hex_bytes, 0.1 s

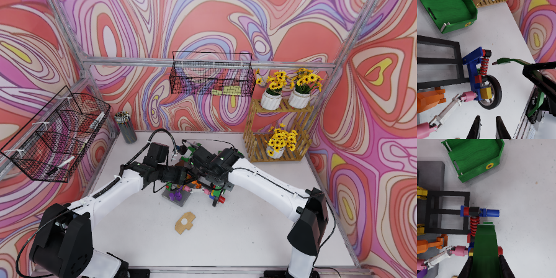R 75 630 396, 19 86 47, 89 5 -44, 23. L -44 639 403, 81 55 20, 57 -65 -51, 14. Camera 818, 2 72 70, 100 -2 0

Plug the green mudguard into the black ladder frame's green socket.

7E27EE82B800800800FFF80A7CE83886D7E37DCD58
